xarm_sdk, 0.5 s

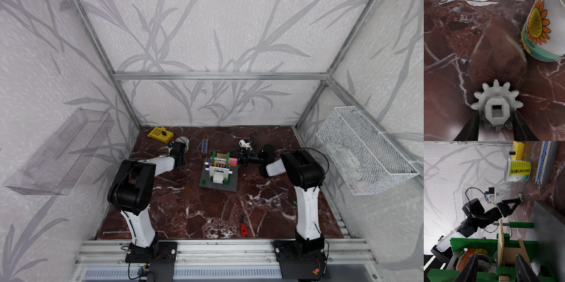R 416 -55 114, 14 99 1, 4 1 -100, 43. L 421 263 22, 48 20 -85, 36 -93 -1, 37. Camera -51 61 800, 64 -1 -77, -1 -100 0
right.set_servo_cartesian([415.6, -55.1, 114.0, -89.3, -2.2, -8.2])
right.set_gripper_position(393)
left.set_servo_cartesian([421.4, 262.7, 21.9, -179.3, -31.5, 20.8])
left.set_gripper_position(339)

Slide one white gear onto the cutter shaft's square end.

right.set_servo_cartesian([415.7, -55.1, 113.9, -89.3, -2.2, -8.2])
right.set_gripper_position(396)
left.set_servo_cartesian([419.2, 262.6, 18.5, -178.9, -30.7, 20.4])
left.set_gripper_position(112)
